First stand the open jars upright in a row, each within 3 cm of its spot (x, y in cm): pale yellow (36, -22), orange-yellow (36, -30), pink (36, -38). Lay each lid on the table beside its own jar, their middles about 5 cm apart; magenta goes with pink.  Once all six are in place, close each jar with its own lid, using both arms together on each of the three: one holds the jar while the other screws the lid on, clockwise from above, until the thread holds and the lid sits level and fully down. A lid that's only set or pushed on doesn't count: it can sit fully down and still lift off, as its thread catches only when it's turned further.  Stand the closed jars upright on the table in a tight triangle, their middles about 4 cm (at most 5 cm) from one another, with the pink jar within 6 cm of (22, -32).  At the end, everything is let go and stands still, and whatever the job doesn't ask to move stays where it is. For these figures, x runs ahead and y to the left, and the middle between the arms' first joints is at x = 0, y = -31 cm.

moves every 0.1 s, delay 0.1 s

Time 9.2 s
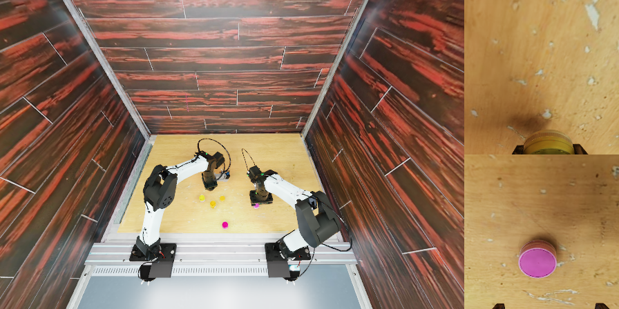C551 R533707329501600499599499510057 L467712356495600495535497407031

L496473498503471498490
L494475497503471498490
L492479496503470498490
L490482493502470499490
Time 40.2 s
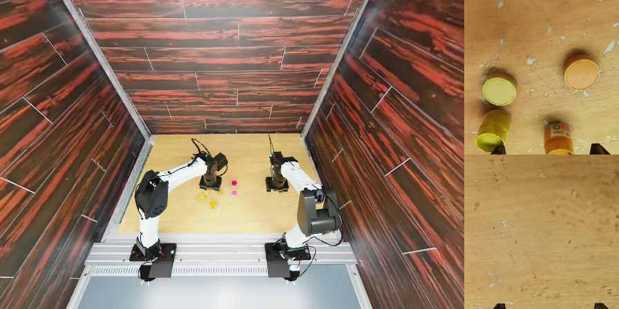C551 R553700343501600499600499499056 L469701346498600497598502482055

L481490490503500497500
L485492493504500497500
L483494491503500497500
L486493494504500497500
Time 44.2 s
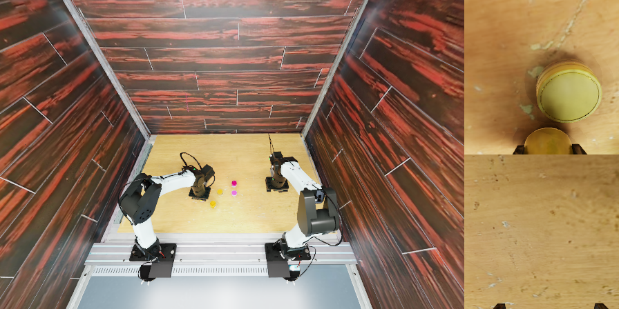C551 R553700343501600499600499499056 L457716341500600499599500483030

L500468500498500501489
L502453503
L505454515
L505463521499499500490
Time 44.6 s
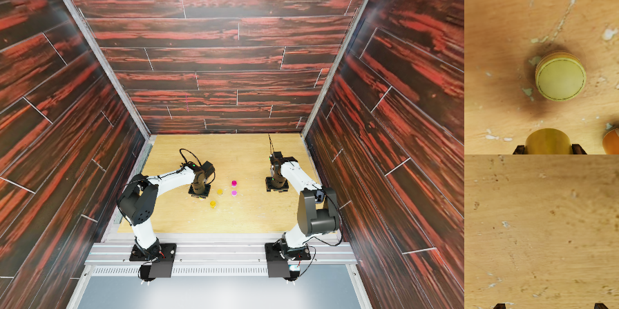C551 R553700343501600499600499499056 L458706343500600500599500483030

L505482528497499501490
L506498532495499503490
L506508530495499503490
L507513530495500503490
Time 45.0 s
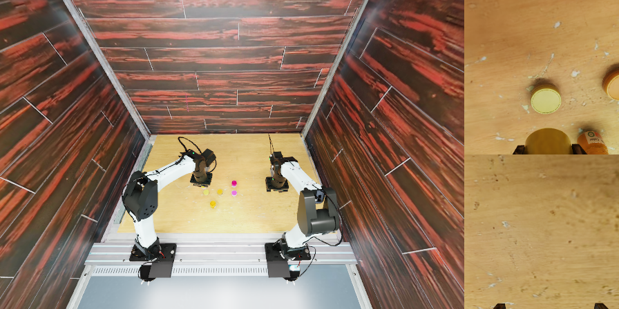C551 R553700343501600499600499499056 L461701355501600501599499485030

L507513529497500502490
L506511522
L503517511497500501490
L501520504497501501490
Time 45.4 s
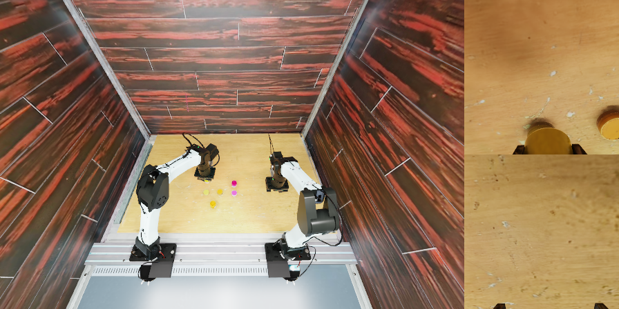C551 R553700343501600499600499499056 L463704363500600500599500486030

L501523504
L501523504
L501524502
L500522500
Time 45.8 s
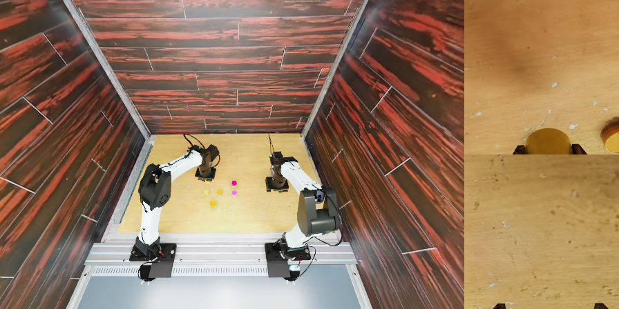C551 R553700343501600499600499499056 L464707364500600500599500485030

L501521500
L501521500
L501521500
L500521499
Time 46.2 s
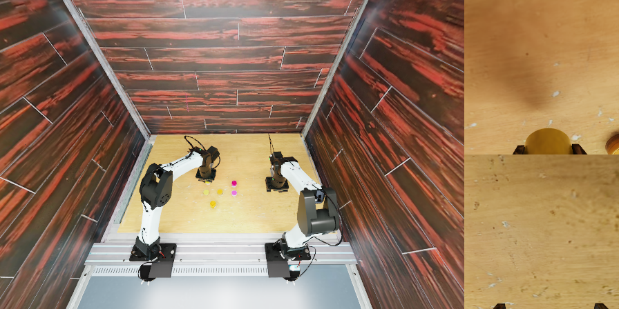C551 R553700343501600499600499499056 L464710364500600500599500485030

L500518499
L500514499
L500512499
L500511499
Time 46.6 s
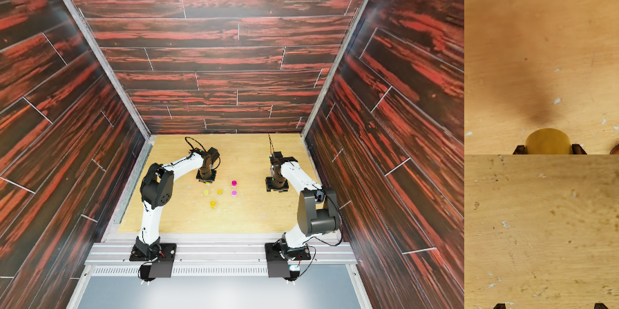C551 R553700343501600499600499499056 L464712364500600501599500485030

L500511498
L499512498497500501490
L499512498497500501490
L499511498
L499511498497500501490
L499512498497500501490
L499512498497500501490
L499512498497500501490
L499511498497500501490
L499515498497500501490
L499517498496500502490
L500518498496500501490
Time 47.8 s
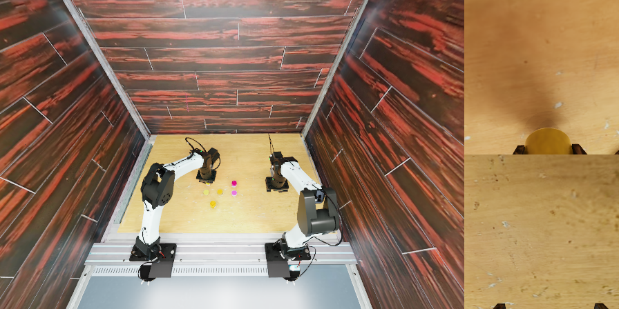C551 R553700343501600499600499499056 L464713364500600500599500485030

L500518498496500501490
L500513499
L501509500
L501508500498500500519
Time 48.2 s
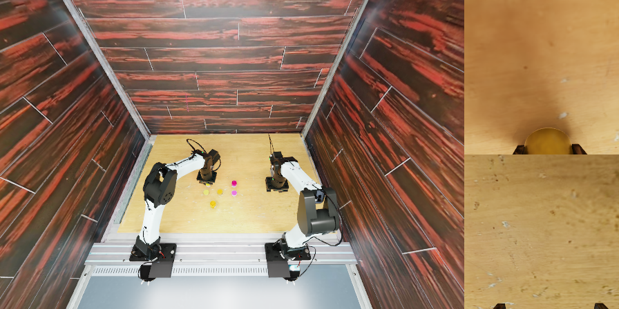C551 R553700343501600499600499499056 L463716364499600498599501485030

L501508500498499500519
L501508500498499500513
L501506500
L501494500
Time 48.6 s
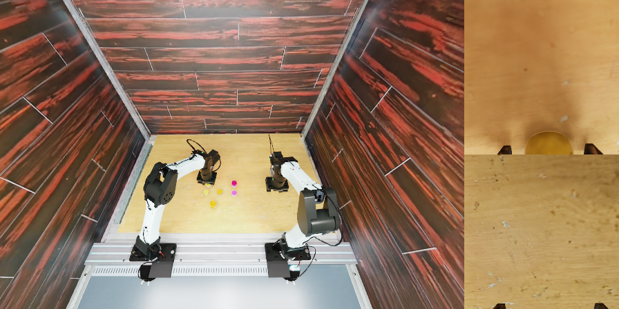C551 R553700343501600499600499499056 L463717364498600497599501485048

L501482500
L502464500499500500500
L502448501
L504449490500501499509
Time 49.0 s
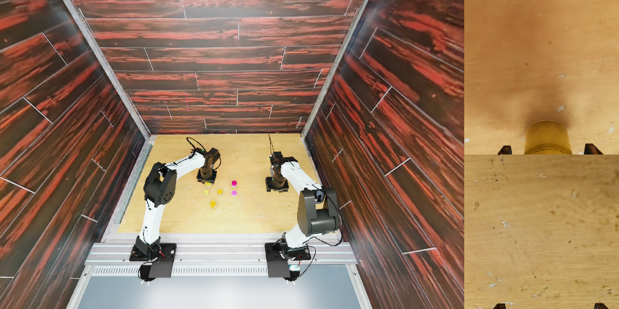C551 R553700343501600499600499499056 L464713365498600497599501485048

L504454477499502500509
L506468461499502500500
L510480453499503500500
L512490451
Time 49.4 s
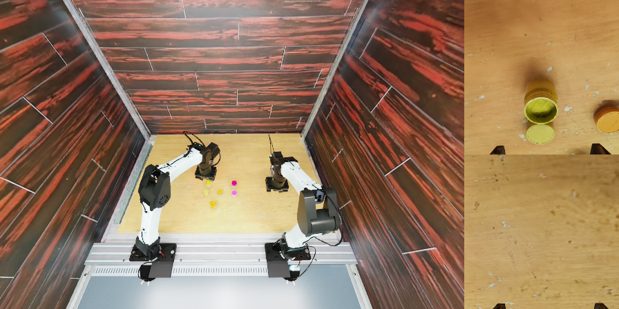C551 R553700343501600499600499499056 L464701360499600498599501483056

L514492455500502499500
L516492460
L516491461502500498500
L514492473503499497500
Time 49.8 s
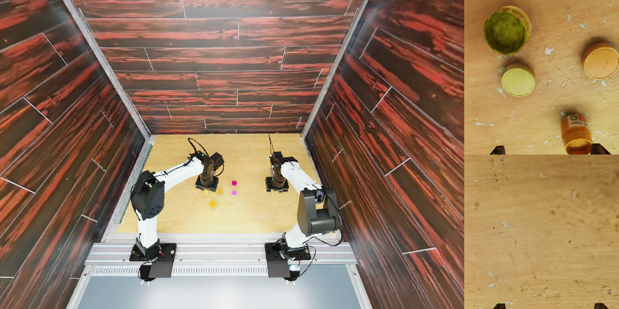C551 R553700343501600499600499499056 L468700343497600496598502478056

L511496477502499497500
L509499480502498498500
L509500479
L510499481
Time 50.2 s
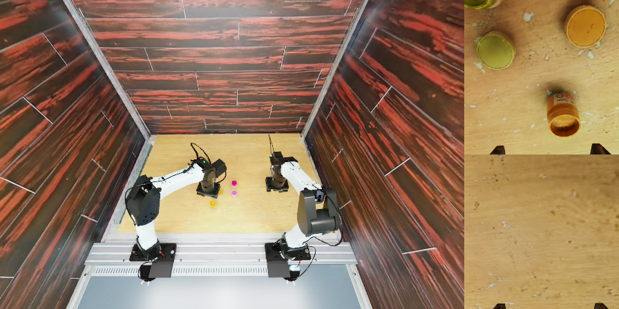C551 R553700343501600499600499499056 L470700336497600497597502478056

L508500488502499498500
L506502494502498498500
L505504497502499498500
L505504497
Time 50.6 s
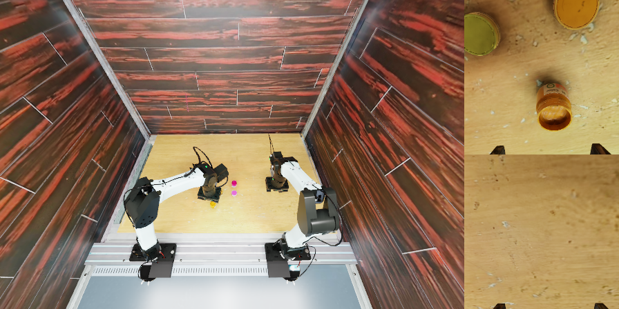C551 R553700343501600499600499499056 L471702333497600497598502478056

L505505497
L505505497
L504503497
L504501497
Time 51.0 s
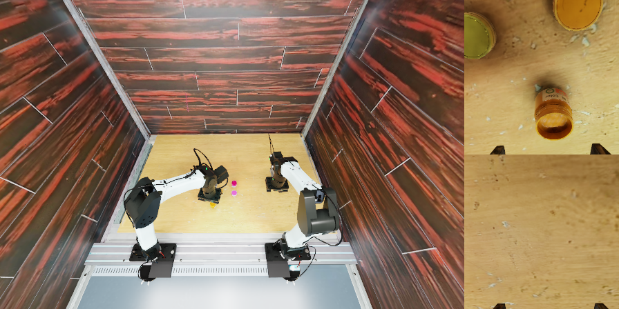C551 R553700343501600499600499499056 L471705333498600498598502478056

L504499497
L504498497
L503498497
L503498497
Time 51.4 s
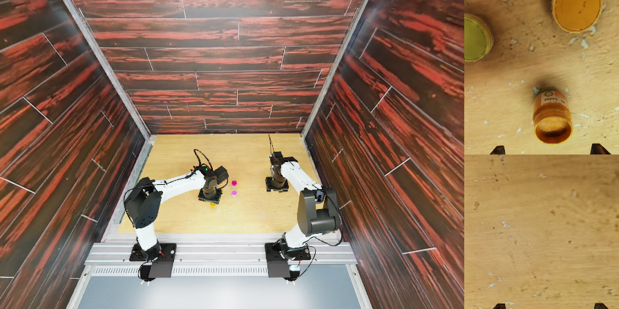C551 R553700343501600499600499499056 L471705333498600498598501478056

L503497497
L503497497
L502497497
L503497497
L503497497
L502497497
L502498496
L503497497
L503509496
L504521495
L505531495
L507536496499500500500
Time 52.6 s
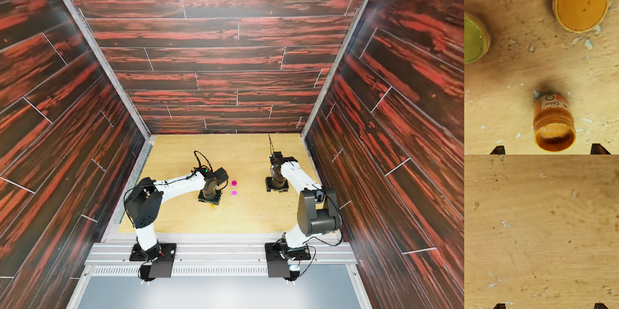C551 R553700343501600499600499499056 L471708332498600498598501478056

L508530498500500500490
L507523499500500499490
L507512499501500499481
L507506499500500499486
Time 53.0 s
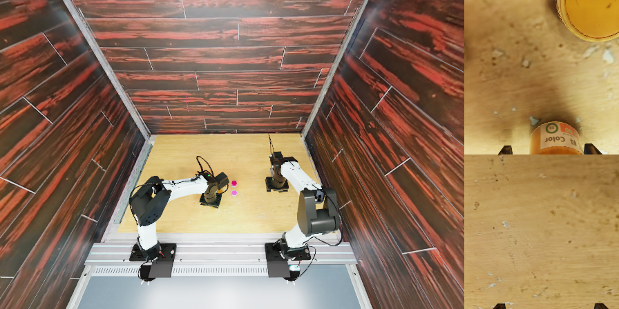C551 R553700343501600499600499499056 L471716332498600498597501478043

L505505497500500500489
L503505496499500501495
L503505496499500501486
L503504496499500501486
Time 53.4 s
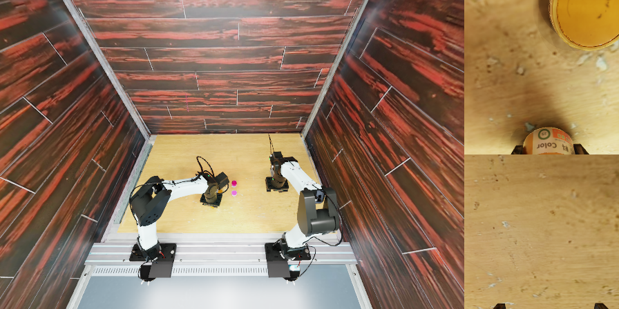C551 R553700343501600499600499499056 L472717332499600499597501478032

L503493496499500501487
L503482496499500501487
L504466498499500501487
L505452500500499500490
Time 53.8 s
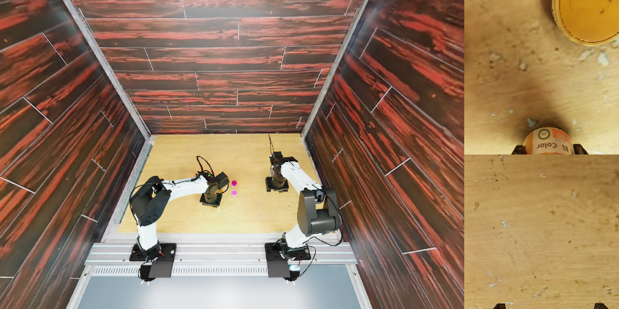C551 R553700343501600499600499499056 L472715332498600498597502478032

L507453511
L507461518
L507477528499498501490
L505493534497498502490
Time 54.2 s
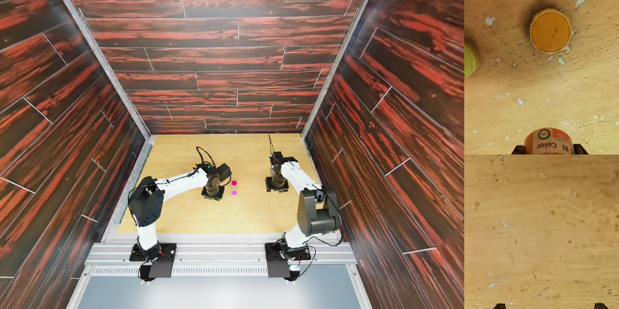C551 R553700343501600499600499499056 L477700339502600502598498478032

L503504534496498504490
L505505534496499503490
L508501535497500502490
L510499535
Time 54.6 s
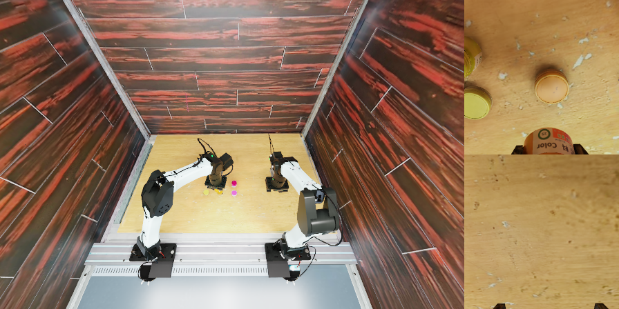C551 R553700343501600499600499499056 L480702352500600500598500482032

L509505534
L506510528497500502490
L502511517497500503490
L499516507497501503490
